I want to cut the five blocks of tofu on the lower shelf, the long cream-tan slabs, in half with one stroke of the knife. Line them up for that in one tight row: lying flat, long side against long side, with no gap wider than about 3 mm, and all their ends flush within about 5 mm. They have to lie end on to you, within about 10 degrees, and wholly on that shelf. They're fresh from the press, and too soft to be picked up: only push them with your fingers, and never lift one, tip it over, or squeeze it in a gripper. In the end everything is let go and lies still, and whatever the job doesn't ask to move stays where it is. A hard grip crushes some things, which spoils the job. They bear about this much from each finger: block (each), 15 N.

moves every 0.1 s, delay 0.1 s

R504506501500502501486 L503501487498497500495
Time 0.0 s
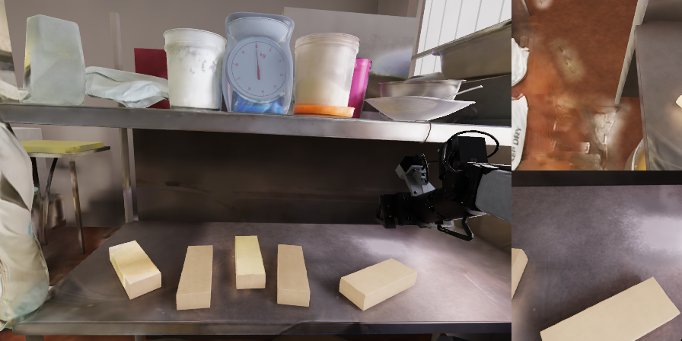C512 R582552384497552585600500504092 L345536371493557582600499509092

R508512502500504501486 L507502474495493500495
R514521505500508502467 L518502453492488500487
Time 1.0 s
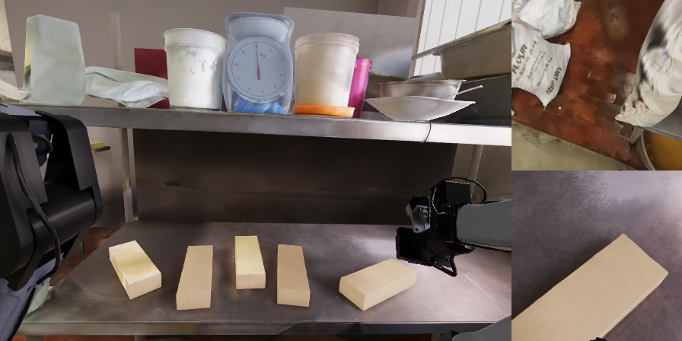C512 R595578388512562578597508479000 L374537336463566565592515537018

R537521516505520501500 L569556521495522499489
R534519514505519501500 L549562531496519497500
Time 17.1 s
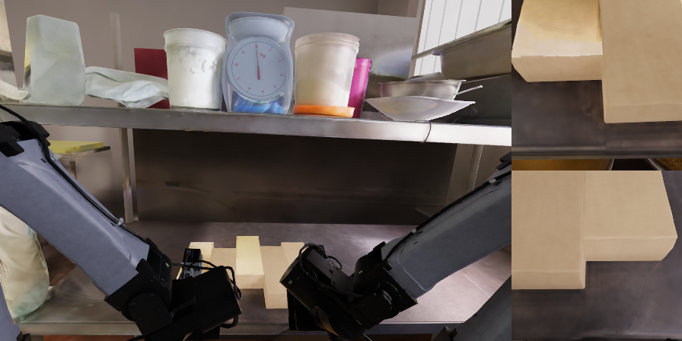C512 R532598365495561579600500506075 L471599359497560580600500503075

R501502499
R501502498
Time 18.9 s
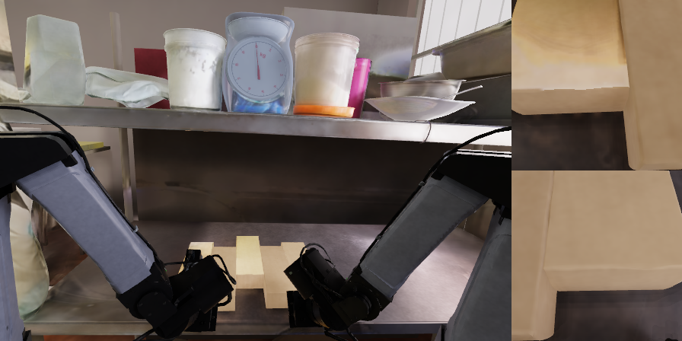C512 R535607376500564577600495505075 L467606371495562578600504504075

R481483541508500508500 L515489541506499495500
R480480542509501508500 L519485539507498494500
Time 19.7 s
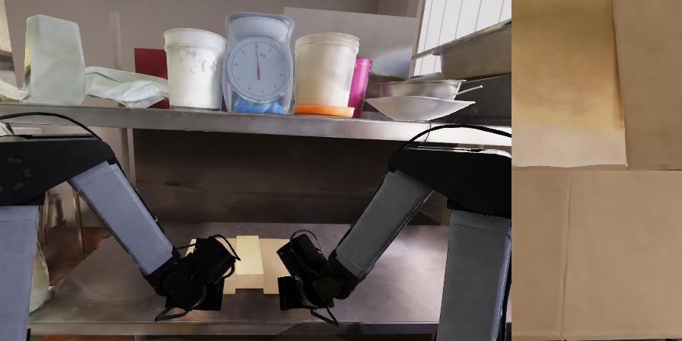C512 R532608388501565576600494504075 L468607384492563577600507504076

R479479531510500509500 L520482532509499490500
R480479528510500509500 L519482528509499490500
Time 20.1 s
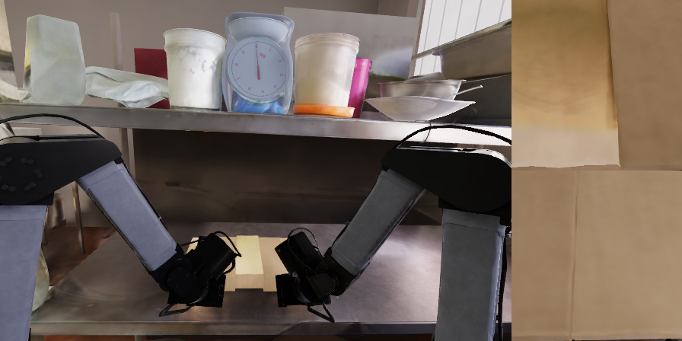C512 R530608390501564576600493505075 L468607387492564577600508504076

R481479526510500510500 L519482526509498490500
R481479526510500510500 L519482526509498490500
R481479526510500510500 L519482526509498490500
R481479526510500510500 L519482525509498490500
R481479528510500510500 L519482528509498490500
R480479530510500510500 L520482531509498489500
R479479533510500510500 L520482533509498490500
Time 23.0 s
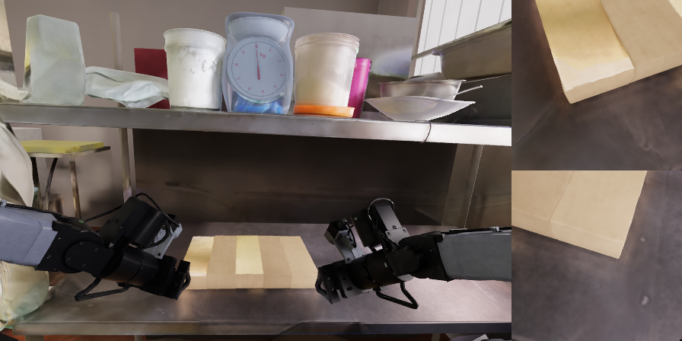C512 R547590375473569567592498538091 L455587370520566572596501472091

R495491504502498502500 L502497502
R498495503 L502496503
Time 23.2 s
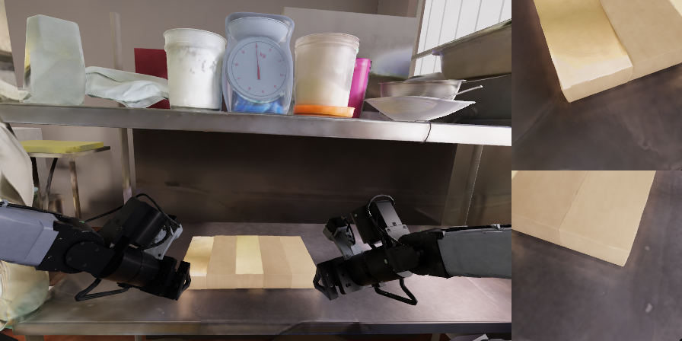C512 R546588375471568568592499540091 L455588370520567571596501471091

R499498502 L502495503
L502495503
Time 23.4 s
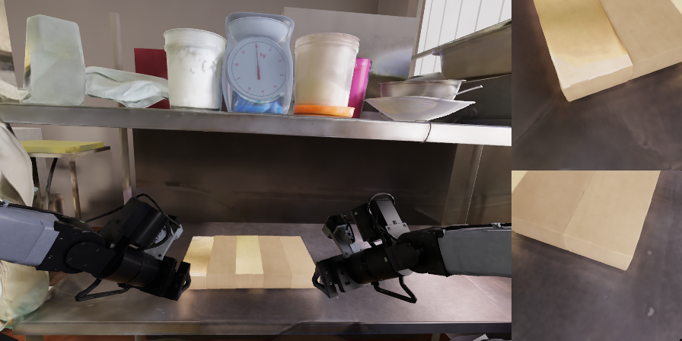C512 R545587376470567568591499541091 L455588370520567571596501471091

L502495503
L501495502
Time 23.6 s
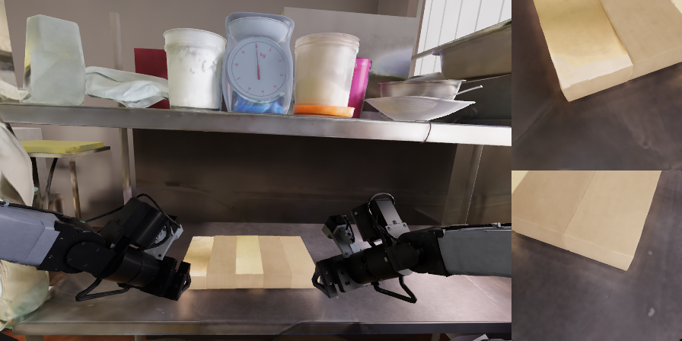C512 R545587376470567568591499541091 L455588370520567571596501471091

L501496502
L501497502
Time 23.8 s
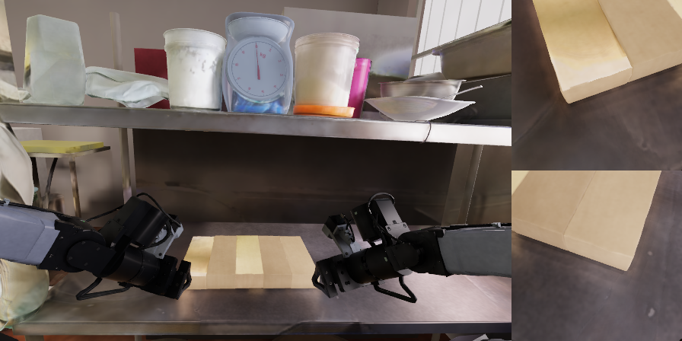C512 R545587376470567568591499541091 L455587371521567571596501471091

L500498501
hold
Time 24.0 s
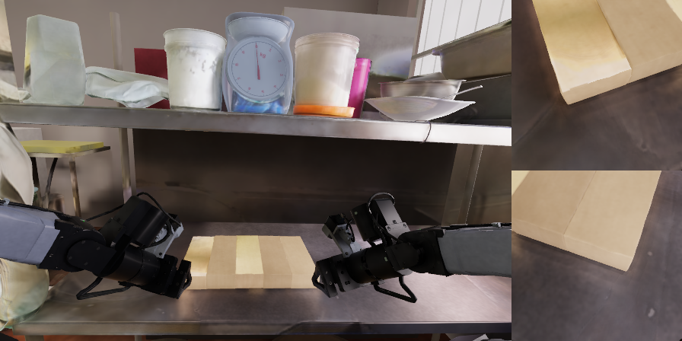C512 R545587376470567568591499541091 L456587371521567572596501471091

hold
hold
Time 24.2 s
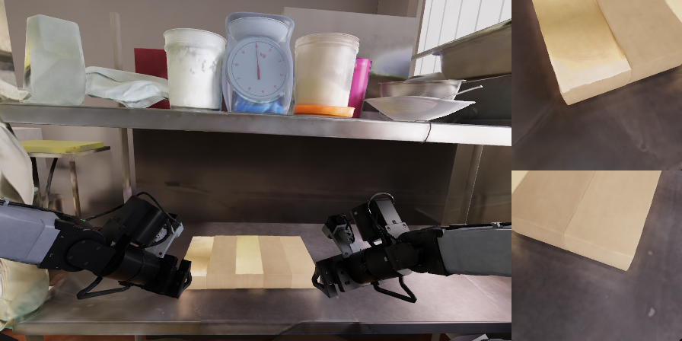C512 R545587376470567568591499541091 L456587371521567572596501471091

hold
hold
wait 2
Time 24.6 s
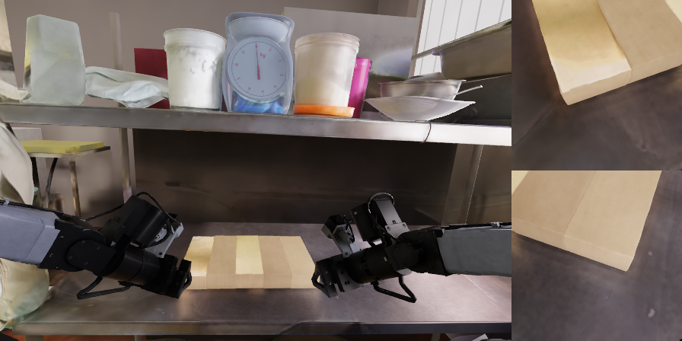C512 R545587376470567568591499541091 L456587371521567572596501471091

hold
hold
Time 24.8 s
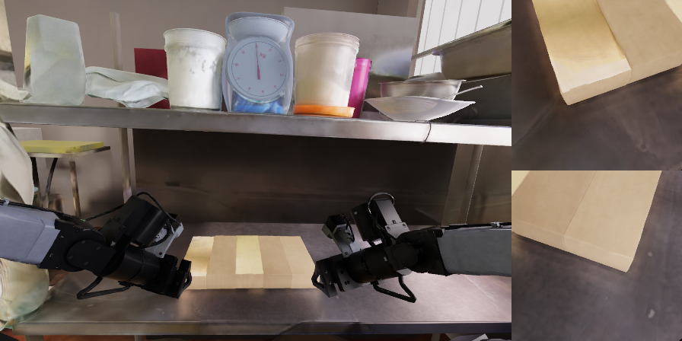C512 R545587376470567568591499541091 L456587371521567572596501471091

hold
hold
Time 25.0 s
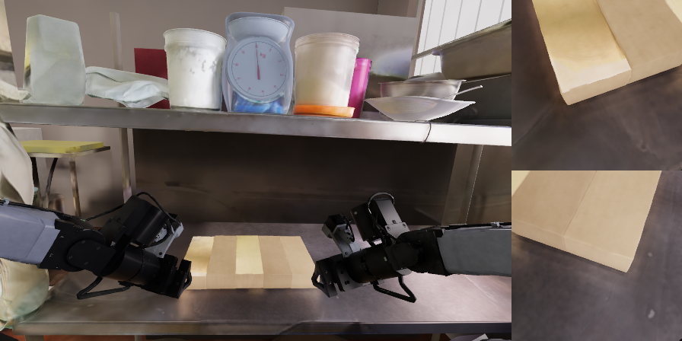C512 R545587376470567568591499541091 L456587371521567572596501471091

hold
hold
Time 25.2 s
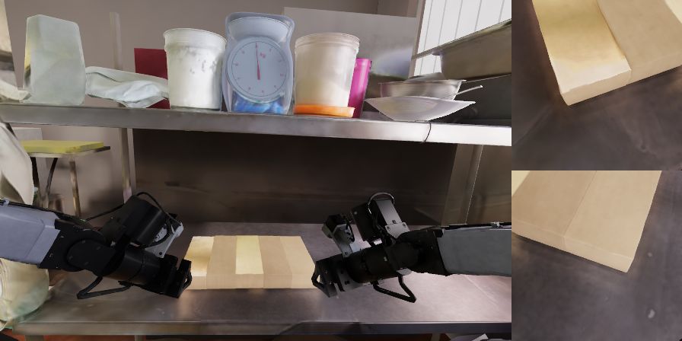C512 R545587376470567568591499541091 L456587371521566572596501471091

hold
hold
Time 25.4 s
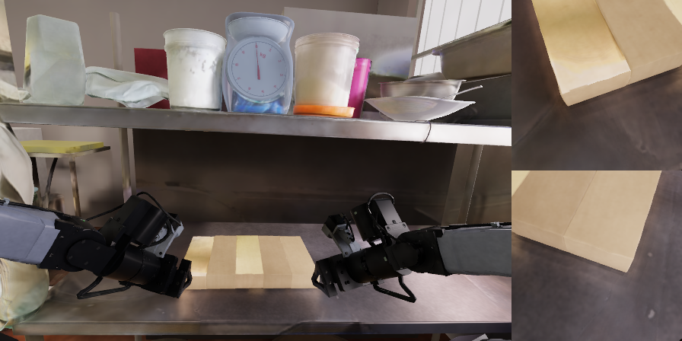C512 R545587376470567568591499541091 L456587371521566572596501471091

done
